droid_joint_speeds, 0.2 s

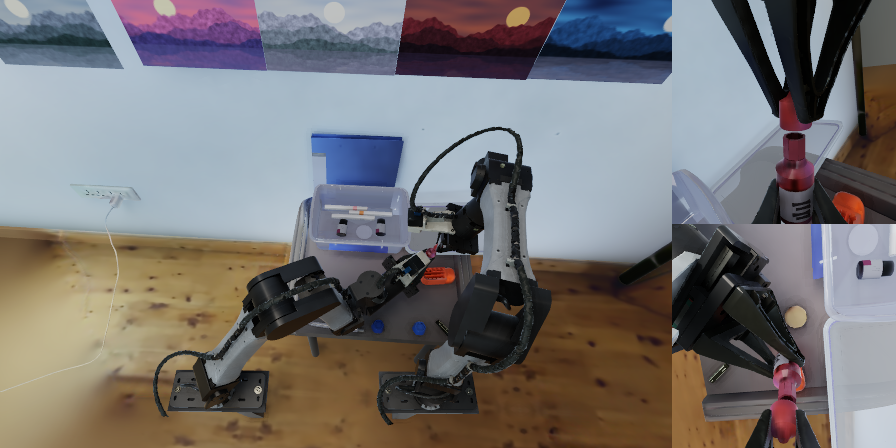R joints -15 92 85 -86 -15 -97, 272 -257 193, 4 26 -96, 99 -14 0, 16. L joints -62 128 52 80 -9 13, 275 -236 133, 60 -80 7, -77 -60 -21, 21. Camera -116 -32 913, 52 1 -85, 1 -100 0

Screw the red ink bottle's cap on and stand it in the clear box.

[0.00, 0.00, 0.00, 0.01, 0.00, 0.00, 0.87, 0.00, 0.00, 0.00, 0.00, 0.00, 0.00, 0.89]
